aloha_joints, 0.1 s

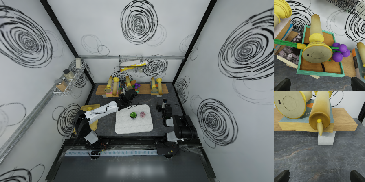R joints -3 86 11 59 -3 -1, 357 -310 105, 96 2 -28, 2 -100 -1, 90. L joints -50 97 79 -16 -44 -49, 385 27 267, 92 0 -40, 17 -91 37, 90. Camera -110 -40 885, 63 -1 -78, -1 -100 0
[-0.881, 1.691, 1.384, -0.287, -0.767, -0.856, 1.00, -0.048, 1.496, 0.187, 1.033, -0.051, -0.012, 1.00]

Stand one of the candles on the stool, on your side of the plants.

[-0.838, 1.783, 1.464, -0.317, -0.745, -0.843, 1.00, -0.048, 1.496, 0.187, 1.033, -0.051, -0.012, 1.00]
